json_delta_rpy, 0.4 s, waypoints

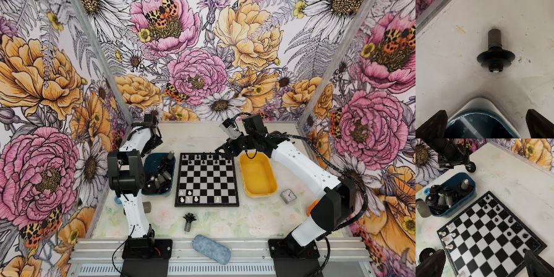R 352 -14 260, 36 68 -64, 78 -59 -20, 92. L 452 374 101, 24 30 -92, 75 -66 -2, 88. Camera -129 61 887, 64 -1 -77, 0 -100 1

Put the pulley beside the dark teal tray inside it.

{"right": {"position": {"x": 0.0, "y": 0.2, "z": 0.0}, "rotation": {"roll": -0.1, "pitch": 0.0, "yaw": 0.1}, "grip": 1.00}, "left": {"position": {"x": 25.8, "y": 3.3, "z": 4.8}, "rotation": {"roll": 2.9, "pitch": -4.4, "yaw": -0.1}}}
